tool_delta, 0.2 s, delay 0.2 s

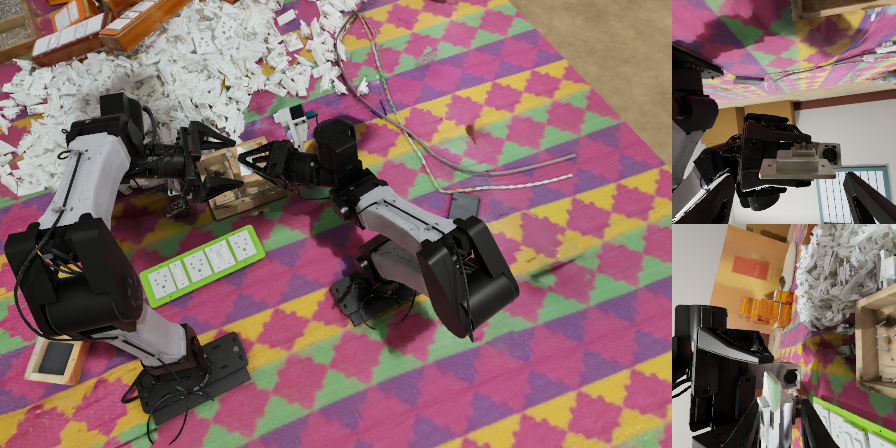R -158 667 436, -97 14 22, 18 96 20, 29. L -182 653 422, 86 44 25, -23 -10 97, 81. Camera 864, 0 91 42, 100 -1 0

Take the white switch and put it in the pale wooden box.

R500500500500500500486 L502505513497502502501
